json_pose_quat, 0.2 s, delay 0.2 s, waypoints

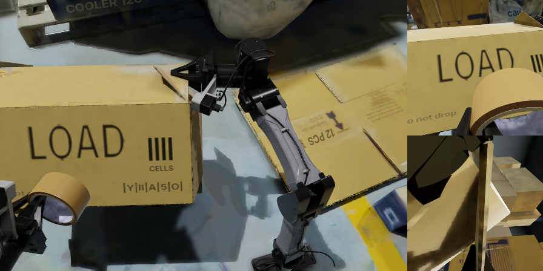R 419 -95 511, 29 96 4, 4 -5 100, 4. L 186 226 514, 88 -38 -29, -41 -91 -2, 13. Camera -92 -17 1061, 50 -14 -85, -28 -96 0
{"right": {"position": [0.419, -0.095, 0.511], "rotation": [0.087, 0.123, 0.683, 0.714], "gripper": 0.004}, "left": {"position": [0.186, 0.226, 0.514], "rotation": [0.116, 0.785, -0.172, 0.584], "gripper": 0.013}}

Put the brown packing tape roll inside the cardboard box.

{"right": {"position": [0.398, -0.082, 0.518], "rotation": [0.087, 0.092, 0.687, 0.716], "gripper": 0.000}, "left": {"position": [0.184, 0.227, 0.515], "rotation": [0.119, 0.782, -0.174, 0.587], "gripper": 0.000}}
